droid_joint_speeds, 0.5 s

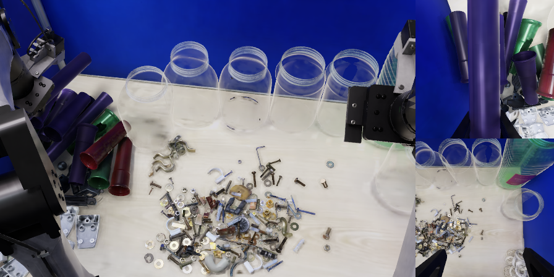R joints -13 77 100 -84 -5 -12, 279 -210 320, 49 -1 -87, 0 -100 1, 91. L joints 30 105 97 -68 1 48, 343 366 161, 20 10 -98, -29 -94 -16, 28. Camera -86 -17 811, 53 8 -85, 14 -99 0

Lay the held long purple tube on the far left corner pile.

[0.00, 0.00, 0.00, 0.00, 0.00, 0.00, 0.00, 0.02, 0.04, -0.19, 0.24, 0.02, 0.04, 1.00]
